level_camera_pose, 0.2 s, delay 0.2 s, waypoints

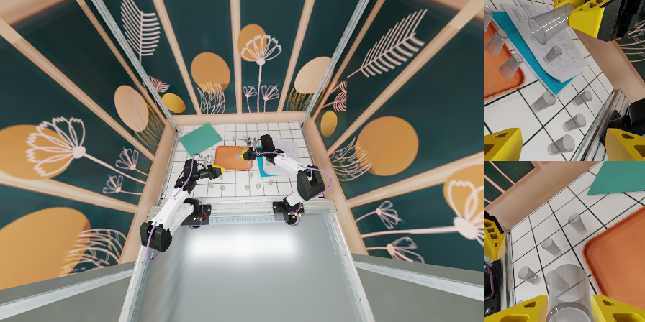R -11 737 467, -94 33 11, 27 49 83, 25. L -139 738 364, 87 28 40, 48 -67 -57, 51. Camera 946, -2 87 49, 100 2 0
R497684367406533511527549583025 L465684341587528540548433443051

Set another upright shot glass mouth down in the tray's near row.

R499695371424565509534526591012 L461695331571557541569455444052
